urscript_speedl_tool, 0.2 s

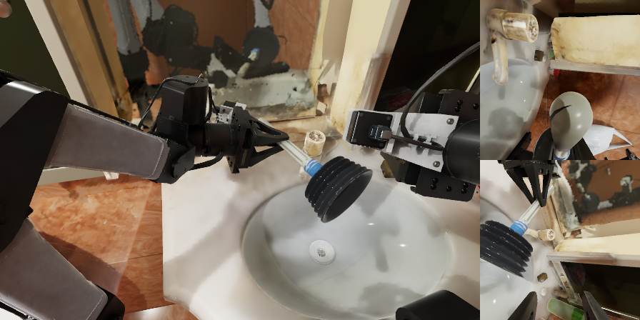R 192 254 268, -22 56 80, 18 -78 60, 45. L 71 378 384, 95 23 21, 19 -97 18, 18. Camera 543, 0 74 67, 100 0 0

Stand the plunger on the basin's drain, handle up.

speedl(in_tool([-0.030, 0.008, 0.028, -0.06, -0.15, 0.64]), a=5) # right
rq_move(127) # right
speedl(in_tool([-0.026, 0.012, 0.030, 0.06, 0.15, 0.72]), a=5) # left
rq_move(255) # left
